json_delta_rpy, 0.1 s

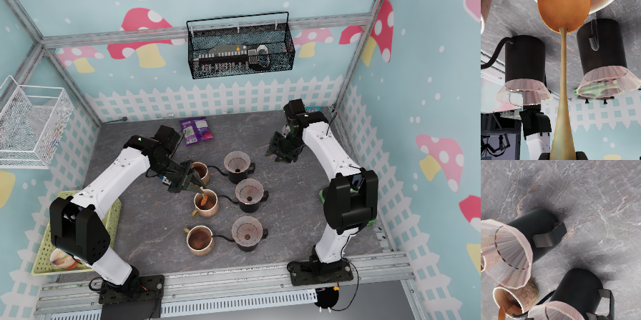R 361 -189 180, 18 41 -89, -36 -82 -45, 39. L 248 59 198, -21 -66 -72, 92 -38 7, 16. Camera -137 -48 933, 55 -3 -84, -8 -100 -2

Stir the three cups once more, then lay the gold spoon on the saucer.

{"left": {"position": {"x": 0.2, "y": 0.2, "z": -7.4}, "rotation": {"roll": 0.0, "pitch": 0.1, "yaw": 0.0}, "grip": 0.00}}
